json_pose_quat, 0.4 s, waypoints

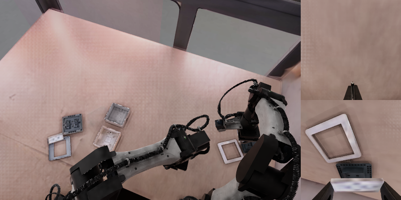R 270 -383 80, -15 -13 -98, 99 -8 -14, 63. L 162 -100 55, 0 0 -100, -28 -96 0, 2. Camera 21 -5 839, 46 -1 -89, 2 -100 2
{"right": {"position": [0.270, -0.383, 0.080], "rotation": [0.000, -0.729, -0.677, 0.099], "gripper": 0.063}, "left": {"position": [0.162, -0.100, 0.055], "rotation": [0.000, -0.990, 0.141, 0.000], "gripper": 0.002}}

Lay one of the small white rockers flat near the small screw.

{"right": {"position": [0.271, -0.382, 0.078], "rotation": [-0.002, -0.730, -0.677, 0.097], "gripper": 0.048}, "left": {"position": [0.159, -0.113, 0.016], "rotation": [0.000, -0.986, 0.169, -0.002], "gripper": 0.000}}
